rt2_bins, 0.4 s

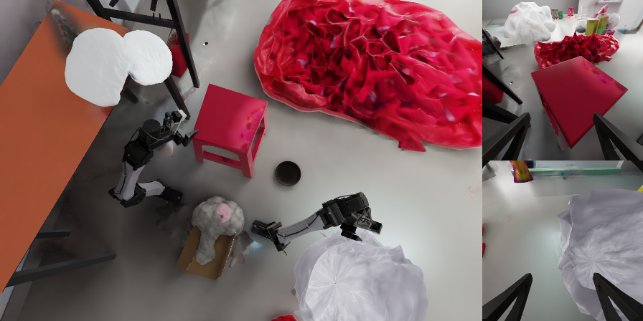R 135 -612 417, -15 -83 -53, -99 16 2, 92. L 285 185 493, 80 -46 -39, -50 -87 0, 91. Camera -24 -149 1514, 22 8 -97, 34 -94 0

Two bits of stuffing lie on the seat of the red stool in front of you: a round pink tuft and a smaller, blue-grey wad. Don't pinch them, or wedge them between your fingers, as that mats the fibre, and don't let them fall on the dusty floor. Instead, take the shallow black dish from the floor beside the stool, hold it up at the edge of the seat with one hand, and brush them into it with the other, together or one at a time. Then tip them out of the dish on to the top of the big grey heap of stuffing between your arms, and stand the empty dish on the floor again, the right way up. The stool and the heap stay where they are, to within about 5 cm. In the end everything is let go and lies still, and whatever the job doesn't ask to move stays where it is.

0 128 128 128 128 128 128 0 128 128 128 128 128 128 1
